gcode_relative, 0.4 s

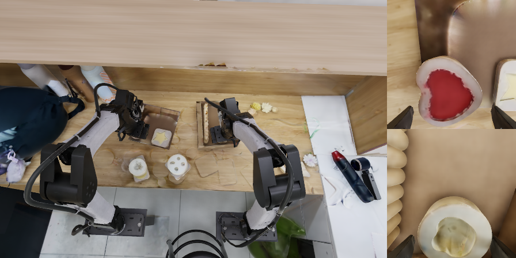R 358 -158 30, 20 6 -98, 24 -97 -1, 81. L 358 213 53, 19 -5 -98, -21 -98 1, 85. Camera 20 -33 852, 41 1 -91, 3 -100 1

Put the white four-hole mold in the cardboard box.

T1 G91 G1 X-38.9 Y47.0 Z45.6 A0.3 B0.0 C5.7 S91.6
T2 G91 G1 X-9.2 Y0.2 Z17.1 A0.0 B-0.2 C0.0 S91.7
